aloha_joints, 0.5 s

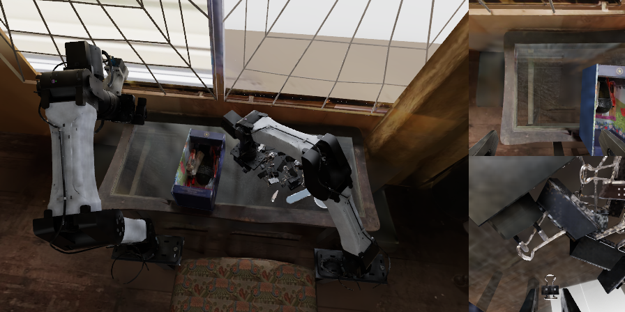R joints 48 134 111 -67 0 82, 300 25 24, -2 0 -100, -57 -82 1, 24. L joints 13 77 98 -83 6 12, 279 355 310, 48 1 -88, -1 -100 -2, 95. Camera -141 46 867, 50 3 -87, 8 -100 2
[0.221, 1.343, 1.716, -1.454, 0.097, 0.204, 1.00, 0.840, 2.344, 1.929, -1.171, -0.005, 1.437, 0.26]

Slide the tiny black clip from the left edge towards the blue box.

[0.221, 1.343, 1.716, -1.454, 0.097, 0.204, 1.00, 0.838, 2.341, 1.922, -1.165, -0.004, 1.435, 0.03]
